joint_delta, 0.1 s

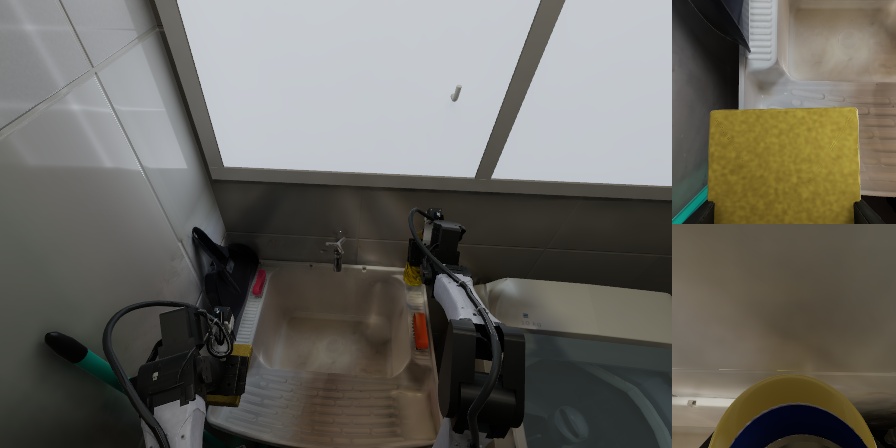R joints -5 105 74 -2 -3 -3, 532 -212 438, 84 0 -54, 0 -100 0, 56. L joints 22 48 53 -72 9 20, 173 224 440, 41 0 -91, 0 -100 0, 71. Camera -75 -8 1119, 70 4 -71, 6 -100 1

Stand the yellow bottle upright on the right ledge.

R498517472509497500494 L500500500500500500494
